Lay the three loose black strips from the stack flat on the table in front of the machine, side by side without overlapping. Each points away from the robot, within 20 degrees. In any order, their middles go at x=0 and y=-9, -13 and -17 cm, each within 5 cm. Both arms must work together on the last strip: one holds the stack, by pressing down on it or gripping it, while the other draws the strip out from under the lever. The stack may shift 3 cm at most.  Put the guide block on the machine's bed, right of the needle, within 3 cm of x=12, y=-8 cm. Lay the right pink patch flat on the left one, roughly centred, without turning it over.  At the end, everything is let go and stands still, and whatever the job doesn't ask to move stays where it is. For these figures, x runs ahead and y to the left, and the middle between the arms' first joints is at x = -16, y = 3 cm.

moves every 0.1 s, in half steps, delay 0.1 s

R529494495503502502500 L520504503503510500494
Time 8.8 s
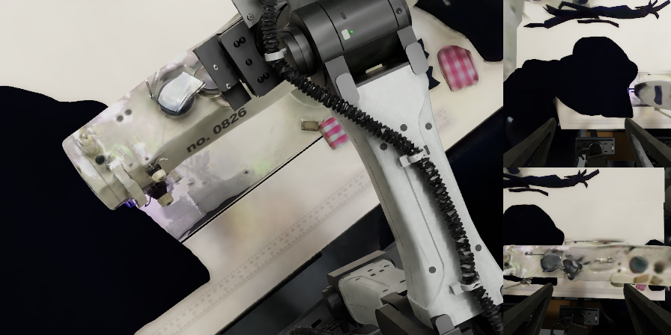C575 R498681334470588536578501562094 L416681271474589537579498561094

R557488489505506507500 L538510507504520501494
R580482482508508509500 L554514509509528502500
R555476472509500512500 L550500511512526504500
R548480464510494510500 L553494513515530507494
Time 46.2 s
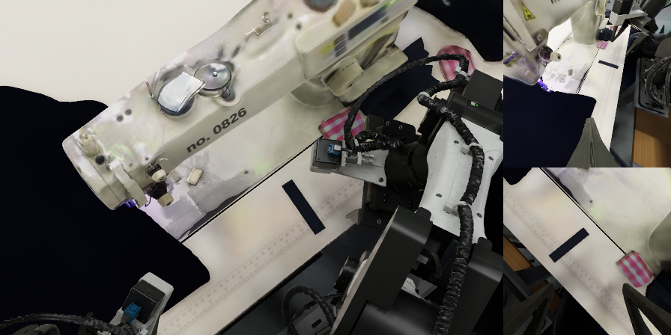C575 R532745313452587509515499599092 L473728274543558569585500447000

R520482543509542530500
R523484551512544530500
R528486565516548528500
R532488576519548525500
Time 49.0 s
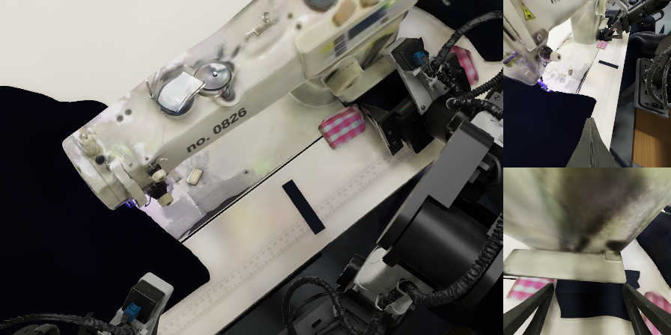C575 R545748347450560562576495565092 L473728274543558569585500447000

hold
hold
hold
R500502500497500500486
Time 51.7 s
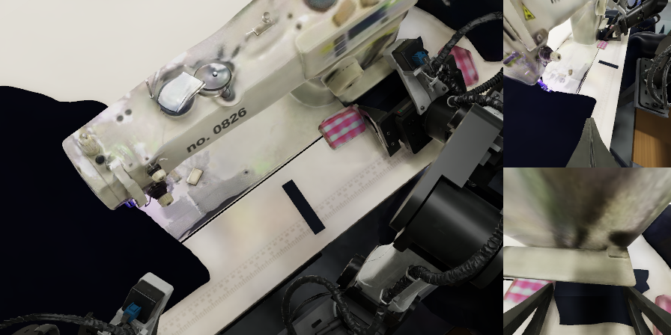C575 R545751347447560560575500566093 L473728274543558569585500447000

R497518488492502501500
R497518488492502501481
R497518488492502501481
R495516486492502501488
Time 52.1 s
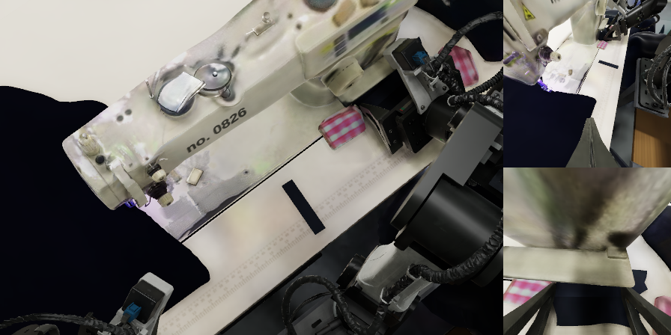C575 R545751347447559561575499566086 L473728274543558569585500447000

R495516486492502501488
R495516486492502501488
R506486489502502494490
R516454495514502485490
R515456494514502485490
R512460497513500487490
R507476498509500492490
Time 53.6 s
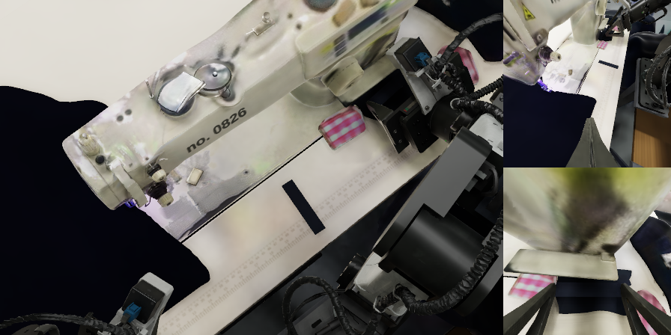C575 R546746347451559564575492565086 L473728274543558569585500447000

R505492487500498500490
R511486473
R510482452490486497490
R504480440480472497490
R480474434477458494490
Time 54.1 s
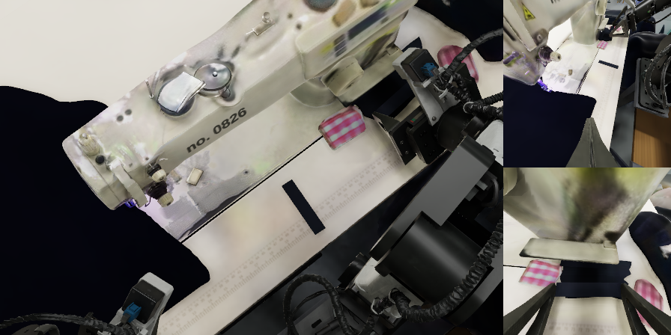C575 R549744342451561562574492567086 L473728274543558569585500447000

R459476425474450495490
R431486413471446495490
R424484412472446491490
R441482436482458491490
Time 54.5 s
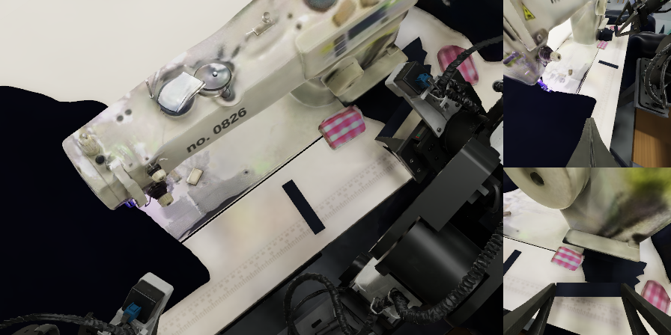C575 R545741333443569544558496581086 L473728274543558569585500447000

R444482438486460489490
R445486434485458486490
R452490445486466489490
R446496435484464488490
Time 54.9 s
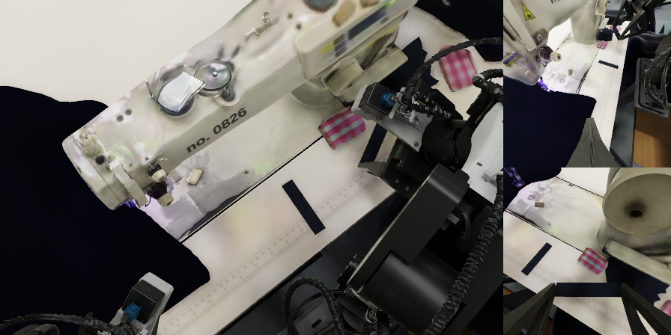C575 R537738325442576530540495592086 L473728274543558569585500447000

R443504427481460488490
R434508418481452485490
R436508420482450484490
R442514424484450482490
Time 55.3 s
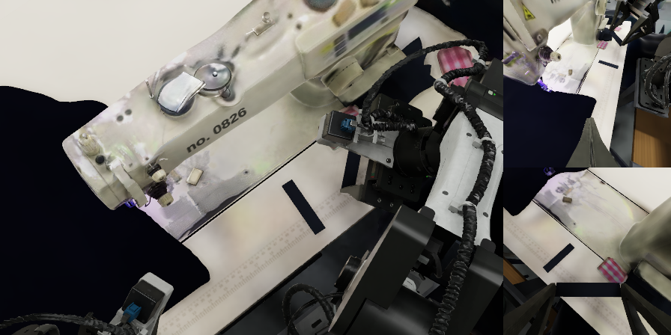C575 R529737317444581515519494598086 L473728274543558569585500447000

R447518428486452482490
R452522435489452481490
R453524440492452481490
R455526447495454481490
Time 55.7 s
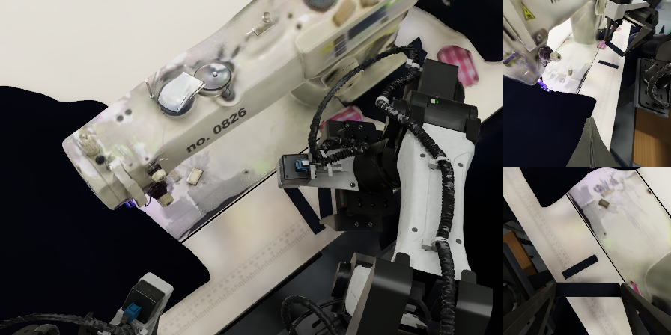C575 R519740308450586499489495599086 L473728274543558569585500447000

R460528454499456482490
R478522473500474484490
R483522486504480488490
R482524491506482489490
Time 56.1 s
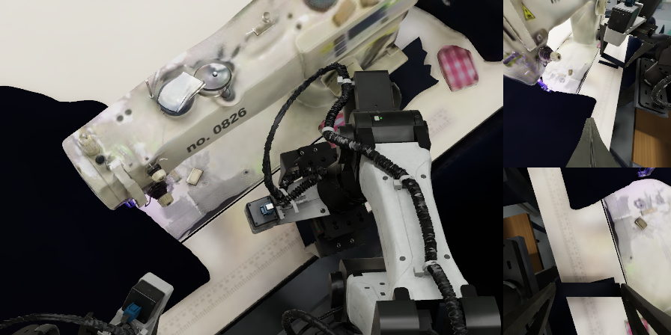C575 R512743301457590488465496593086 L473728274543558569585500447000

R479526488507478491490
R487520495505486491490
R490520503504492495490
R492520507502496497490
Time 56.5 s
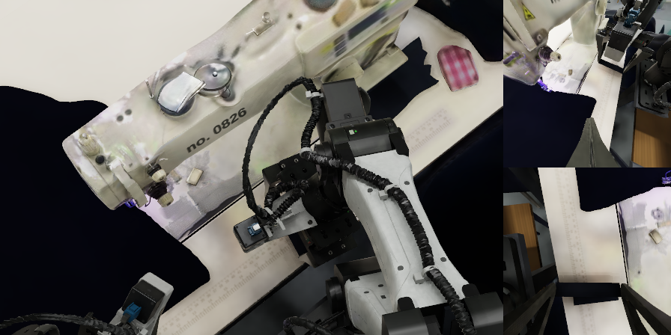C575 R509746298462591485454495588086 L473728274543558569585500447000

R491522505501494498490
R489522504501494498490
R490524503500494500490
R489524501500492500490
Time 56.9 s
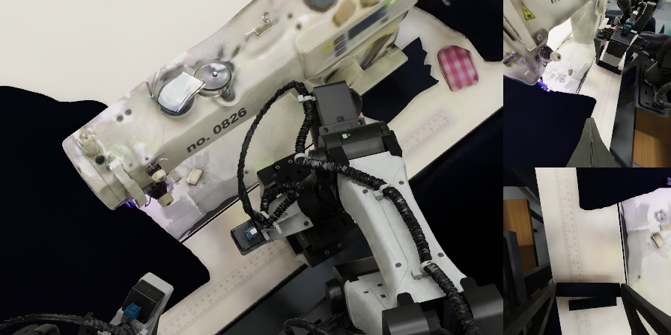C575 R508748299462591486451492587086 L473728274543558569585500447000

R490520503
R490512503
R493508502
R496508499
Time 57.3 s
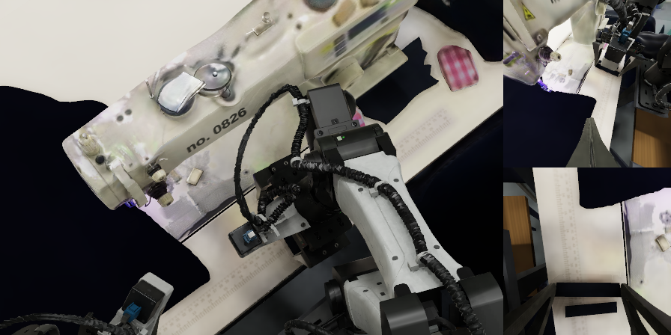C575 R507750299462591486449491585086 L473728274543558569585500447000

R497508498
R497508498
R497506498
hold
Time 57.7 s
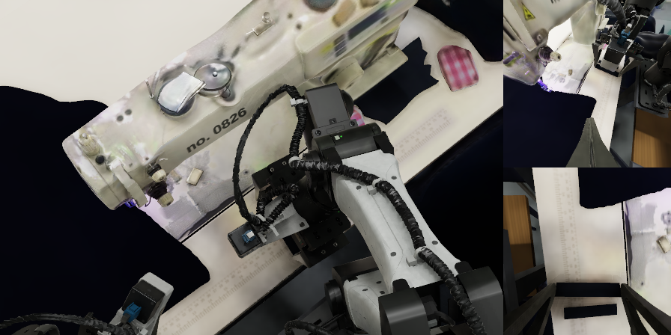C575 R507750299462591485448492585086 L473728274543558569585500447000

hold
R500500500498502499514
R501500498498502499508
R500500500500502500506
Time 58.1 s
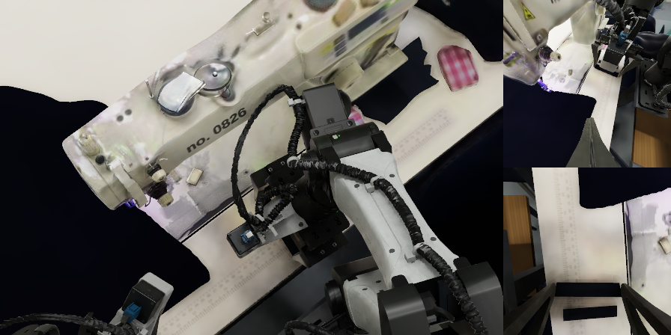C575 R507751299462591485448492585090 L473728274543558569585500447000

hold
hold
hold
hold
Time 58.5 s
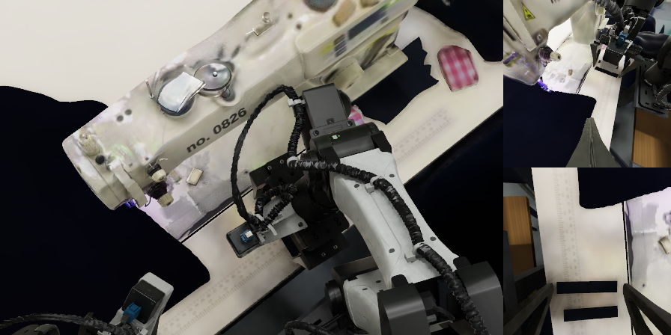C575 R507751299462591485448493585093 L473728274543558569585500447000

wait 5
R497482513516500505500
R495464526531500509500
R510460533527512508500
R528466529512524504500
R546478519492536501500
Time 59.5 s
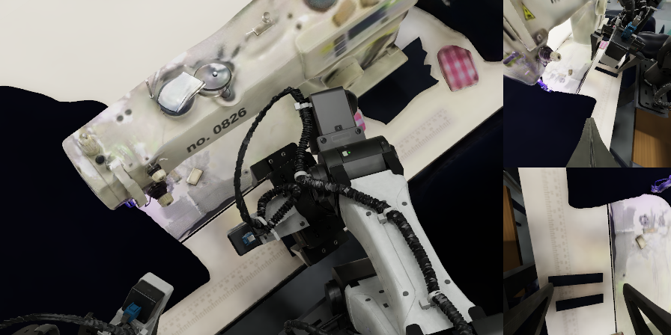C575 R507747303459591499452479585093 L473728274543558569585500447000

R551480512480538502500
R551474509478538506500
R548472504477538510500
R536474500477532513500 L516508525499502502500
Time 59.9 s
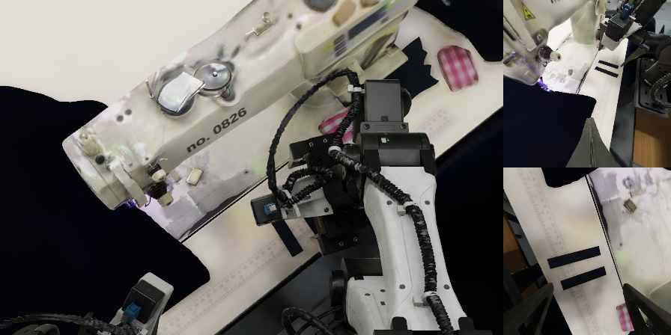C575 R517745306460591504475485596093 L473728274543558569585500447000

R524474498482528516500 L531518547498504503500
R516474502485524516500 L540524572496504505500
R507476501490516515500 L512516565499492504500
R505478507492516517500 L509500576508484503500
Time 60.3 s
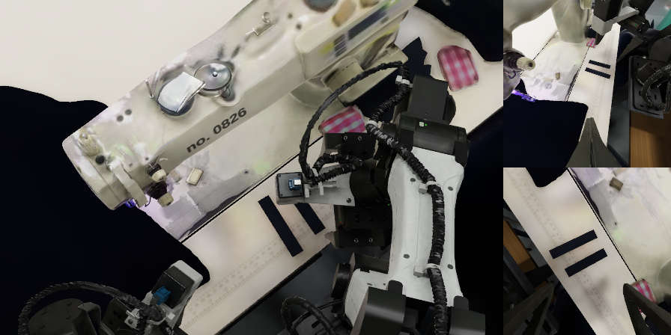C575 R523744307457590503494493600093 L481732277550562561579497439000

R507478511492520519500 L520490579514484501500
R512476517494524521500 L542486586517488501500
R506476515496518518500 L525486572516486500500
R505476519498518519490 L524482577517482498500
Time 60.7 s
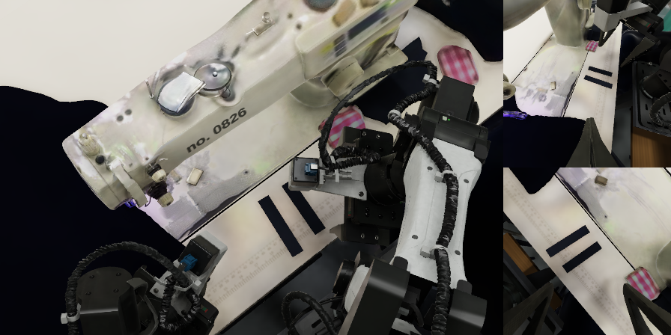C575 R526743308453588506507497600093 L487733285550562560579497438000

R506478525498520522490 L529474583520484498500
R512478530499526524495 L547472593521488496500
R506478525500520520500 L531468580521486496500
R510480533504522521492 L530456592525484497500
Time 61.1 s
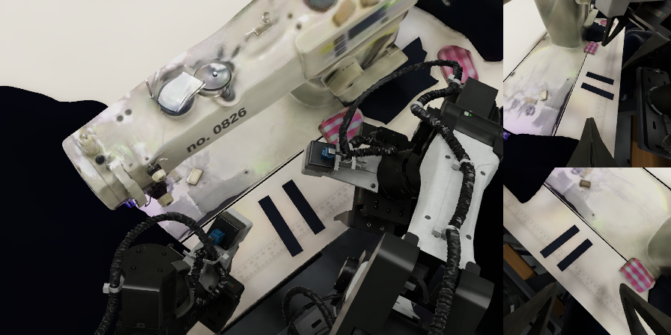C575 R528743310449585510518499598084 L494737291549564559580495440000

R512480543506524522492 L537444605531486496500
R521482552506530525500 L552454612528488497500
R516482545508522519500 L537458592526488495500
R519482550514524518491 L539460586528488494500
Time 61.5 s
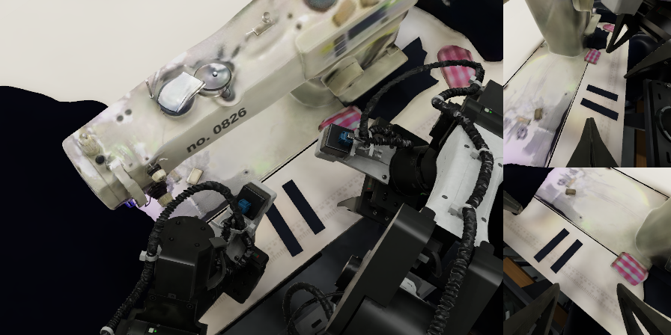C575 R530742314443581516529502596076 L501738300547563562581497441000

R523484556515526520491 L547466590528488494500
R531486565514530521495 L565474596528488494500
R524486554512524517500 L547468583526488493500
R528486558515524517490 L546466581527488491500
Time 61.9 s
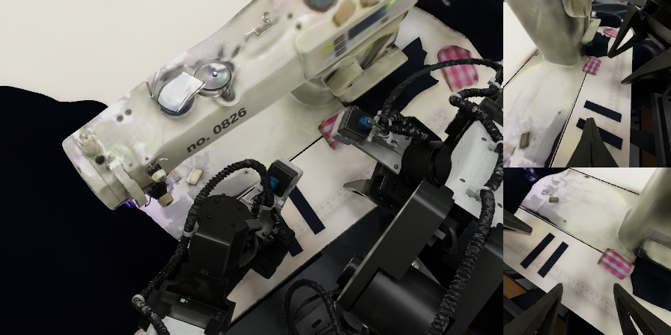C575 R533743319440576525540502592068 L509741307547561563581498441000

R535488563516526518490 L552468586527488491500
R543492572517532521495 L568478591526490493500
R534490560516524518500 L552476573523490493500
R535490563518524516489 L551474575525488491500
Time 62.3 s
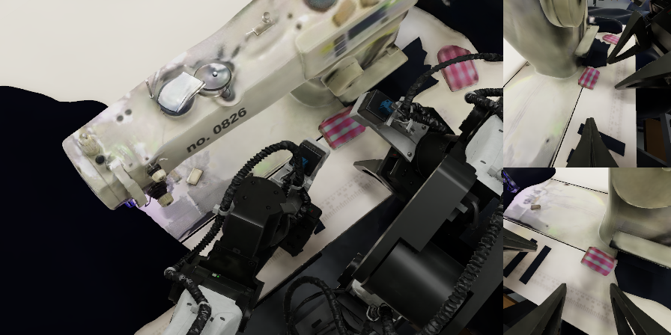C575 R537744325439571535551502586058 L517743315547559566581500442000

R538490568520524516489 L554474580525488491500
R545494579521528519494 L569482590523490490500
R538492565519522515500 L551480571520490490500
R537492570520520513488 L550482569520490490500
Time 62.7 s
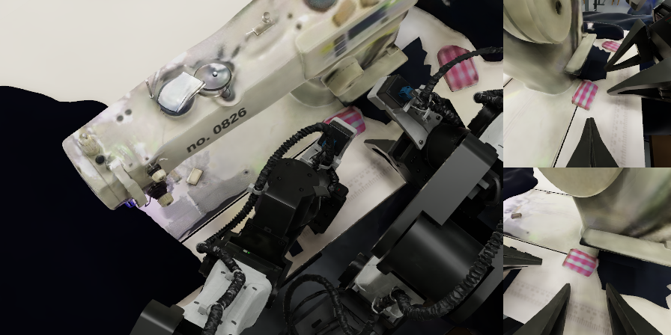C575 R541746331439566544560502580048 L525745323547556568582502443000

R536492571522520514488 L551484571522490492500
R537494572522520514494 L561490575522490492500
R534492567520518513500 L555490566519490492500
R530488566521514512486 L541486558516490492500
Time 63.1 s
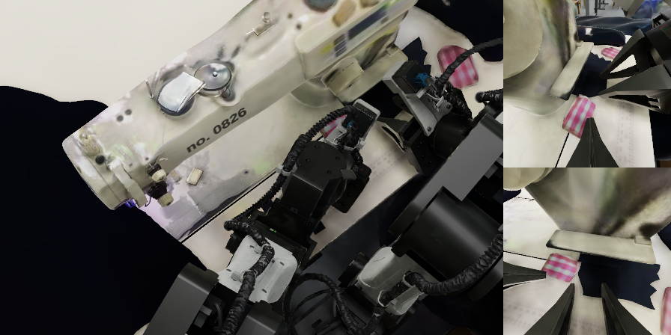C575 R544748338441561553567501574036 L533748330546554570582503443000

R526488564520512513486 L532482553516490492500
R523488558520510513493 L527482549516490492500
R522486553519508512500 L525488543513492493500
R519484548520506510500 L523490538512492494500
